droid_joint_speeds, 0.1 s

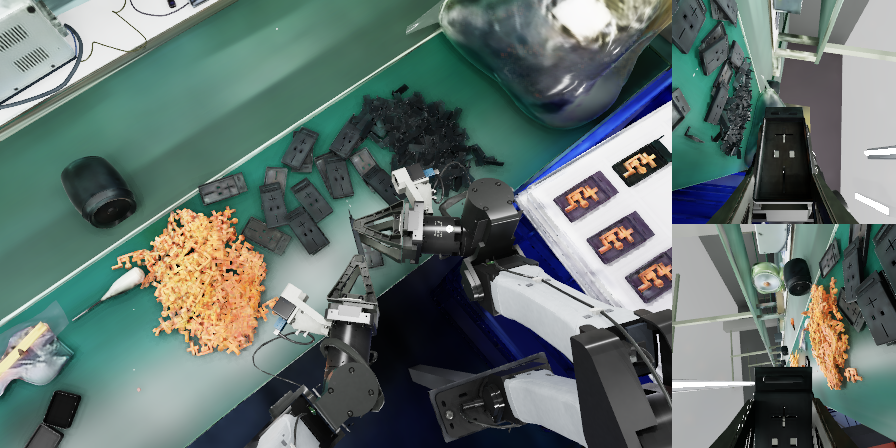R joints -3 87 23 42 -68 76, 305 -90 150, 40 91 -13, -14 -8 -99, 40. L joints -66 93 23 63 -40 -102, 252 -68 156, 90 -43 -9, 14 8 99, 41. Camera 152 -2 779, 27 -8 -96, -31 -95 0

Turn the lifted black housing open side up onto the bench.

[0.00, 0.00, 0.00, 0.00, 0.00, 0.00, 0.65, 0.00, 0.00, 0.00, 0.00, 0.00, 0.00, 0.67]
